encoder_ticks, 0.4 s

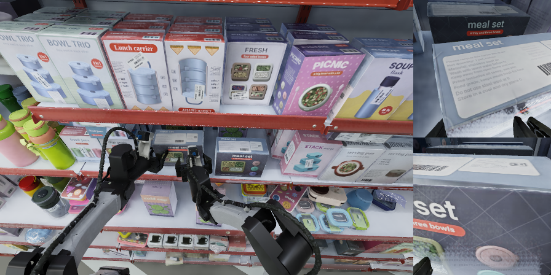R joints 42 99 50 40 27 4, 411 40 399, 96 26 -14, 26 -96 0, 93. L joints -2 73 46 8 20 -1, 406 162 438, 88 -36 -31, -34 -93 12, 58. Camera -62 -31 1005, 70 2 -72, 4 -100 2
2528,3171,2612,2504,2351,2093,93,2030,2881,2575,2134,2270,2041,58

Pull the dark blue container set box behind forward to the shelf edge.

2592,3104,2564,2516,2365,2098,93,2016,2803,2521,2101,2364,2043,58
